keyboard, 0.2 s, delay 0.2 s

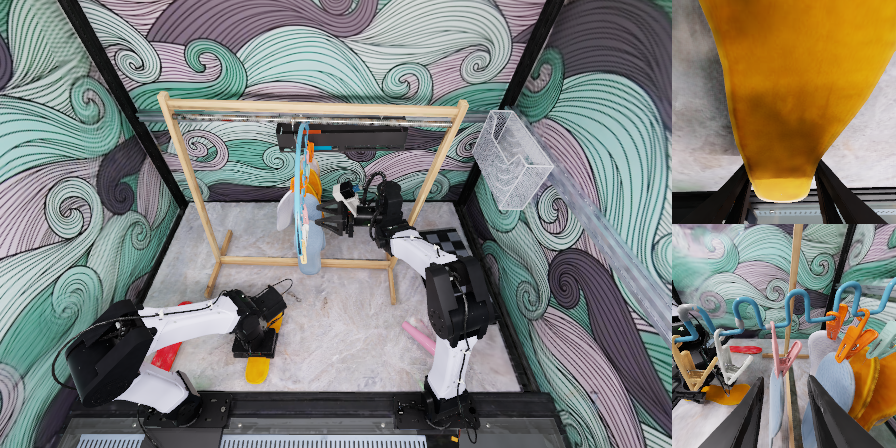R -45 574 529, -100 1 6, 6 -6 100, 42. L -214 857 263, 1 100 -9, 100 -1 -2, 60. Camera 877, 0 76 65, 100 1 0

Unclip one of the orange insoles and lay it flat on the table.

L> x5
